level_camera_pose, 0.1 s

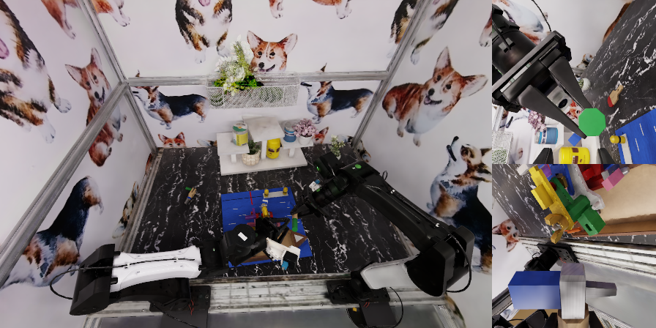R 157 635 342, -67 73 -14, 71 58 -39, 16. L 109 606 288, 83 19 53, 1 94 -34, 32. Camera 863, -1 75 66, 100 2 0
R539659336433573486571558461016 L527651322583519553501594466032

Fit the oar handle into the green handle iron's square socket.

R538656336430570487569562463000
